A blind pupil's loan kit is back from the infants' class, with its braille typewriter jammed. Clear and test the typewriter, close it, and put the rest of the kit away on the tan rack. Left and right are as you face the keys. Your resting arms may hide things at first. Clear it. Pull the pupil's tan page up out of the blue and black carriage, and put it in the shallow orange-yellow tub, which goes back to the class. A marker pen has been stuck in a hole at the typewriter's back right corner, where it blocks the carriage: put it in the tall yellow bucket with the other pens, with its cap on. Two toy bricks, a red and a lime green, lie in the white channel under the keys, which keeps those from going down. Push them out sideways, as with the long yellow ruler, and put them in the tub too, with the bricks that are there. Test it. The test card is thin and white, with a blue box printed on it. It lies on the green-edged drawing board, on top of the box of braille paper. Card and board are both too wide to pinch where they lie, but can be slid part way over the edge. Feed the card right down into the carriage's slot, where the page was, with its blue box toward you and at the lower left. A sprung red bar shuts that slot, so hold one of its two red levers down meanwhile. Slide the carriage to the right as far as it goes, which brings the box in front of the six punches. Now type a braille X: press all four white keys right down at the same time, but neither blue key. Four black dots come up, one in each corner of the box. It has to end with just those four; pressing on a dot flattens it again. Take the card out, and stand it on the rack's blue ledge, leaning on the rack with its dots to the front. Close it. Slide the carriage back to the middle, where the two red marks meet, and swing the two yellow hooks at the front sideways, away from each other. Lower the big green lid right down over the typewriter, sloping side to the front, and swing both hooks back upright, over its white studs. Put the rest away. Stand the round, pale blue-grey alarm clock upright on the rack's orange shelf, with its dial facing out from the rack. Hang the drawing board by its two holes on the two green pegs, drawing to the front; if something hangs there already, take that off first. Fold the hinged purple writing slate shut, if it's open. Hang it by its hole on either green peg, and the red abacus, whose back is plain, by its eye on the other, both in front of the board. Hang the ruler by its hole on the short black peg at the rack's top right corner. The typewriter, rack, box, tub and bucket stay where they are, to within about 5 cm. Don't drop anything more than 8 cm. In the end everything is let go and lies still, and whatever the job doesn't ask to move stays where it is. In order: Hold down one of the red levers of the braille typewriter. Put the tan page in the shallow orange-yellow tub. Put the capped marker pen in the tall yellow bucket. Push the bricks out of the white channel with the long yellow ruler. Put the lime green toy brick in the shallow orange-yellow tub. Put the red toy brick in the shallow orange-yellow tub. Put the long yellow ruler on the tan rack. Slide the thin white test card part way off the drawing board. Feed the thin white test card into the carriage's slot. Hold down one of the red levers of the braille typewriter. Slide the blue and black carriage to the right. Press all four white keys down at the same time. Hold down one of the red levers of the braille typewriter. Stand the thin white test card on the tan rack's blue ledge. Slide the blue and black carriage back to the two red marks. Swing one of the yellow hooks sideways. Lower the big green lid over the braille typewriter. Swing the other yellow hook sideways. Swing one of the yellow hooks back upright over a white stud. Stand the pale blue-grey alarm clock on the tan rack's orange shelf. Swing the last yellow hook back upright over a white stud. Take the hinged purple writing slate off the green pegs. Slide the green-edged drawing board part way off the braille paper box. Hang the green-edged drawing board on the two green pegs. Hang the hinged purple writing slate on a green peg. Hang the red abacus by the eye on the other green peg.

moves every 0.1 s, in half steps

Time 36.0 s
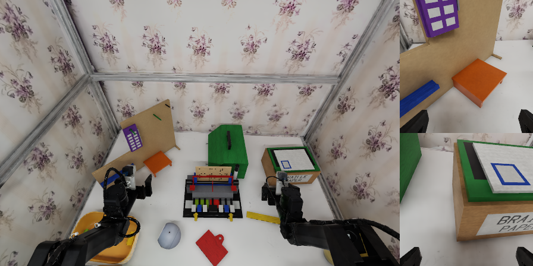C546 R584695357516541590598486489091 L436679363511528595599499489092

R475486494496484498500 L526490502494512506500
R451470488494468496500 L552480504491522513500
R414444478487444491460 L595454507486542523500
R388426476483426487460 L627430509482558531500
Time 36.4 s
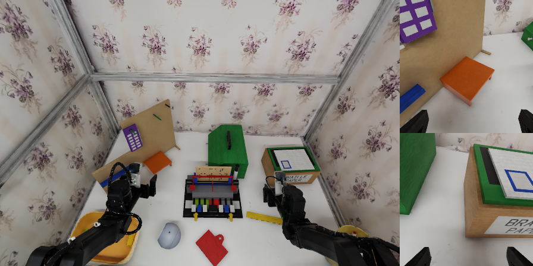C546 R578690355504544590599484503062 L445676364521534592597504477092

R368430474475412486460 L642430501475568538460
R361446468465406485460 L646448489467574543460
R360480456464402495460 L643476481461578545460
R358498448467400509476 L641496479455582545479
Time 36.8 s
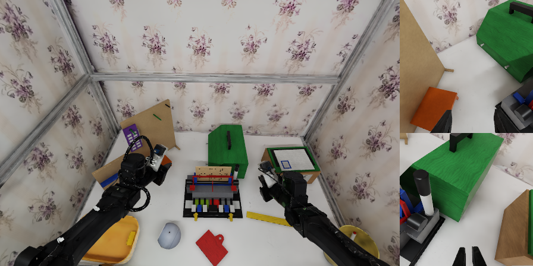C546 R560677355469552580587482545003 L469661368545547576580516443038

R364524454471404518494 L643510477457584545489
R367534466476408524500 L645510475461588543500
R390526478484426523500 L646510469471590540500
R413504486491440519500 L644510467479592536500
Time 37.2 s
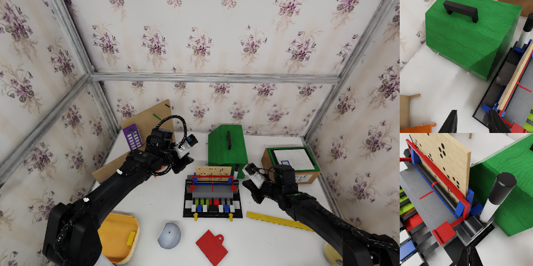C546 R544684352438558554565498576000 L494659370559567545546518413033

R443484488501460514500 L625518461484588529500
R463478491503474510500 L609520458488582521500
R477484488503484508500 L575522458487566515500
R481488489500488506500 L553516460489552511500
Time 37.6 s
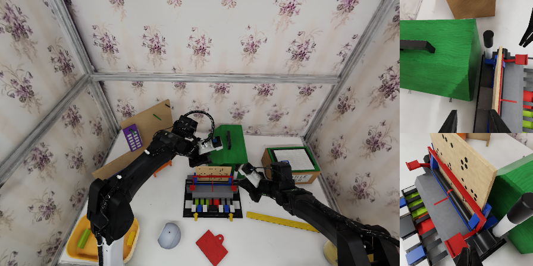C546 R540683352431555548557499582000 L511661369563574522512518402033

R483490491500490504500 L525508462490534507500
R485490493500492504500 L510502467492522503500
R488492495498494504500 L502500472494514500500
R494494496 L503496480494510498500
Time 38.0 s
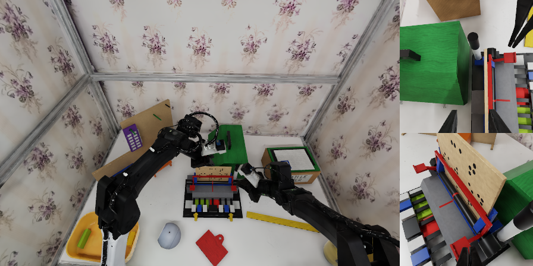C546 R538682351429554545554500584000 L514663366563577513500516401033

R498498498 L505496484496508498500
L505494486496506498500
L505494490496504498500
L506496494
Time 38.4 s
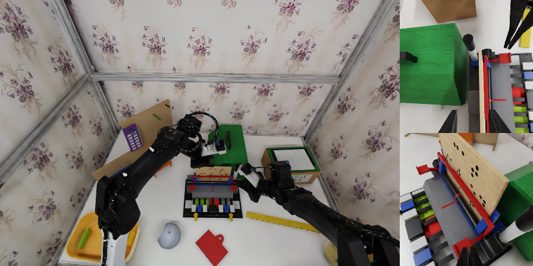C546 R538682351428553544553501585000 L514662365563577510498515401033

L504500496
L502506498
L500506500
L500504502
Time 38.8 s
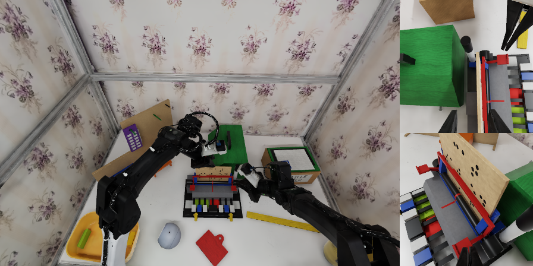C546 R538682351428553544553501585000 L515662364564577509497514401033

hold
hold
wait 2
R494514502 L502514500496500500500
R488528505 L506530498490500501500
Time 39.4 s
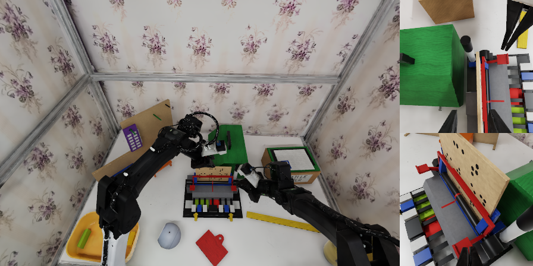C546 R538683351428554544553501585000 L515663364564577508497513401033

R484540505 L508546495484500501500
R484544503 L510556495480500501500
R492544499 L508552493480500501500
R498540498 L505546492480500501500
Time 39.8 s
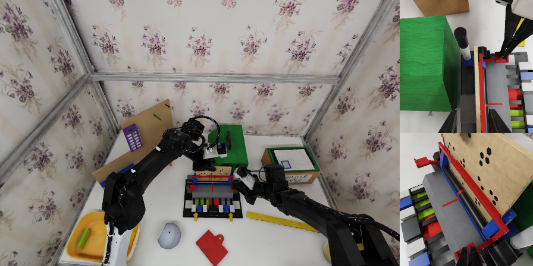C546 R535689351427554542551502586000 L516671364563578502496506400033

R502534498 L503528492486498501500
R504536496 L501514492490498501500
R505536492 L500504494494498500500
R505534490496504496500 L500502494
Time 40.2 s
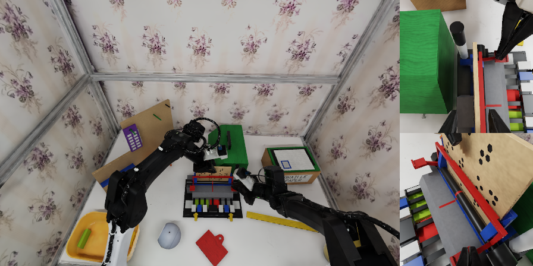C546 R534690352426551544551499586000 L516673364562578500496503400033

R505530490494504496500 L500502494
R507532487492504497500 L500502494
R507532485492504497500 L500502496
R507534485492504497500 L500502496
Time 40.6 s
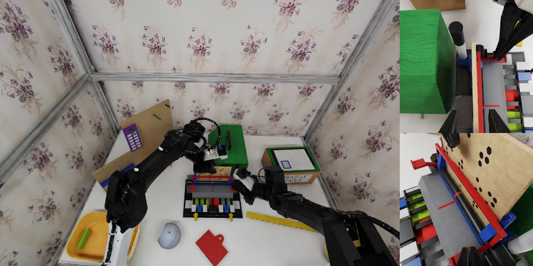C546 R534690352426550545551498586000 L516673364562578499496502400033

R507532485490504497500
R507528489490504497500
R505520492490504497500
R506516494492504497500
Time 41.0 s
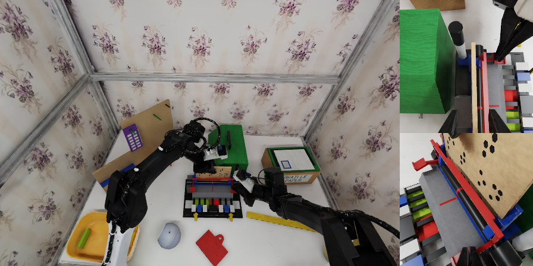C546 R534691351426550545551499586000 L516673363562578499497501400033

R506516494494504496500
R506514494494502496500
R506514494494502496500 L498502500500500500468
R506514494494502496500 L498500500500500500468
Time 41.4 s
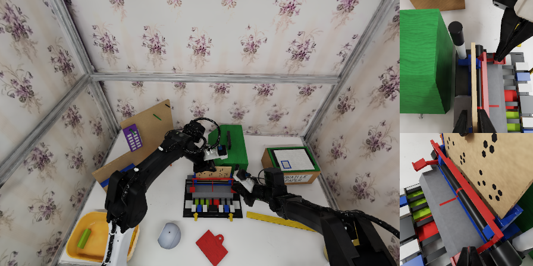C546 R534691351426550545551499586000 L516673363562578498497501400008

R506516494494502496500 L498502500500500500487
R506516494494502496500
R506514494494502496500
R506514494494502496500
R506514494494502496500
R506514494494502496500
R506514494494502496500
R506514494494502496500
R506514494494502496500 L500496498
R506514494494502496500 L500490498504500500498
R506514494494502496500 L500486496
R506514494494502496500 L498482496506500500498
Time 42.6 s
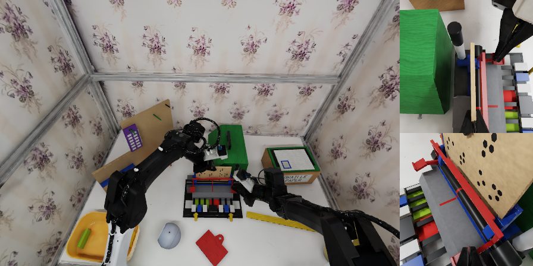C546 R534691351426550545551499586000 L516673363563578498497501400003

R506516494494502496500 L498476496508500499498
R506514494494502496500 L498474494508500499498
R506514494494502496500 L500468494510500501497
R506514494494502496500 L499462492512500501498
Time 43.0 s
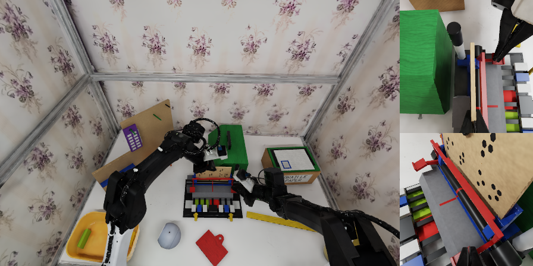C546 R534691351426550545551499586000 L516673363563578499497501400003

R506516494494502496500 L499460492512500501498
R506514494494502496500 L497454492512500499498
R506514494494502496500 L497450490514500499498
R506514494494502496500 L497448490512500499498
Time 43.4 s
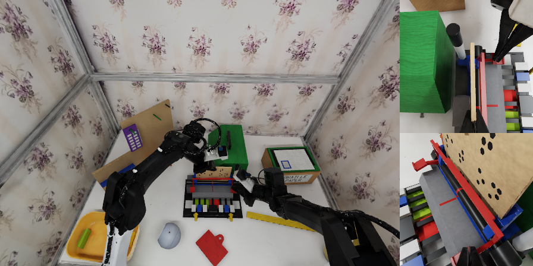C546 R534691351426550545551499586000 L516672362562579501497503400003

R506514494494502496500 L497446490514500499498
R506514494494502496500 L497446490514500497498
R506514494494502496500 L497446490514500497498
R506514494494502496500 L497446490514500497498
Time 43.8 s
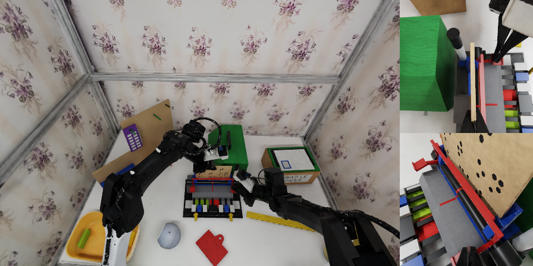C546 R534691351426550545551499586000 L516670362562578503497506400003

R506516494494502496500 L499446490514500499498
R506514494494502496500 L499450490512500499498
R506514494494502496500 L497450490512500499497
R506514494494502496500 L497446490514500497498
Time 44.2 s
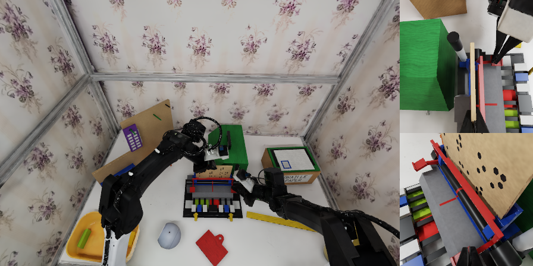C546 R534691351426550545551499586000 L516668361562578504497508400003

R506514494494502496500 L497444488514500497498
R506516494494502496500 L497440488514500497497
R506514494494502496500 L497442488514500499498
R506514494494502496500 L497450490514500499497
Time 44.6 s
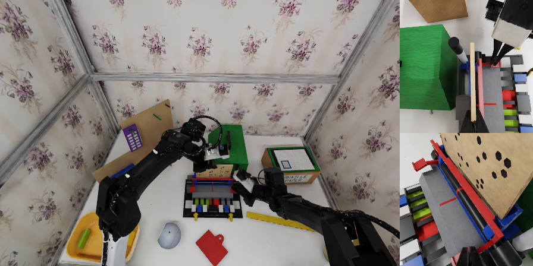C546 R534691351426550545551499586000 L517665361562578507496511401003

R506514494494502496500 L497448490514500499498
R506514494494502496500 L495446490514500499498
R506514494494502496500 L495448492512500497498
R506514494494502496500 L496454494512500497498
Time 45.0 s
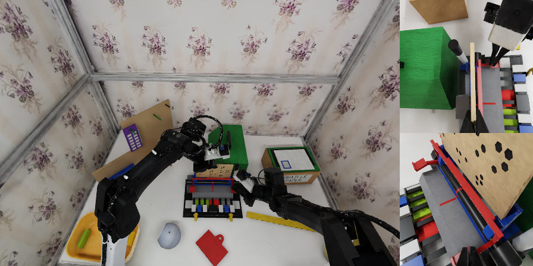C546 R534691351426550545551499586000 L517663360562578508496513401003

R506514494494502496500 L496456496512498497497
R506514494494502496500 L496458496510498497497
R506516494494502496500 L496458496510498497498
R506514494494502496500 L496460496510498499498
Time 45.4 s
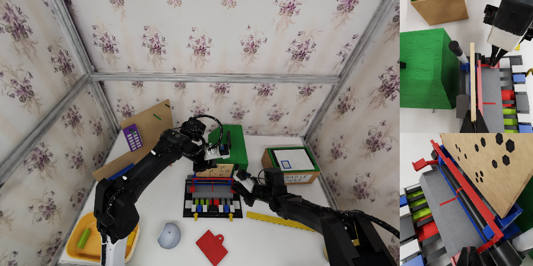C546 R534691351426550545551499586000 L516662359562578509496514401003

R506516494494502496500 L498466498510498499498
R506514494494502496500 L498474500508500499498
R506514494494502496500 L500484504
R506514494494502496500 L500494506
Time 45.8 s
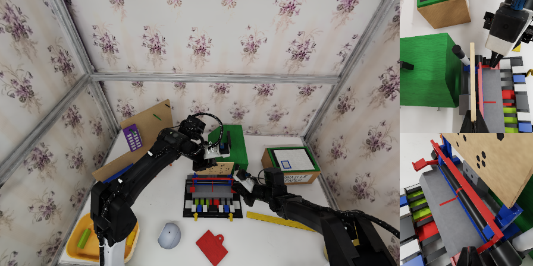C546 R534691351426550545551499586000 L516658359563577512497518402003

R506516494494502496500 L500500504
R506514494494502496500
R506514494494502496500
R506514494494502496500
R506516494494502496500
R506514494494502496500
R506514494494502496500
R506514494494502496500
R506514494494502496500
R506516494494502496500
R506514494494502496500
R506514494494502496500
R506514494494502496500
R506516494494502496500
R507494491494502496500 L493486488496494500498
R511474489494502496500 L484470475494488502498
